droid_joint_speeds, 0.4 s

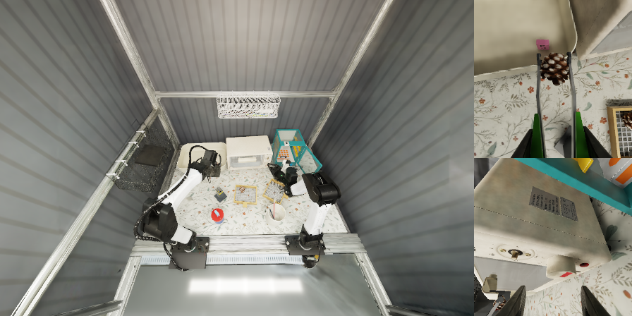R joints 8 112 35 64 -21 62, 447 -183 96, 86 47 -21, 2 -44 -90, 53. L joints -21 85 69 -41 -8 -13, 365 190 174, 54 -6 -84, -11 -99 0, 41. Camera -115 49 882, 63 0 -77, -1 -100 -1

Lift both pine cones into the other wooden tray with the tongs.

[0.00, 0.00, 0.00, 0.00, 0.00, 0.00, 0.42, -0.42, -0.12, -0.16, 0.07, -0.24, -0.25, 0.61]
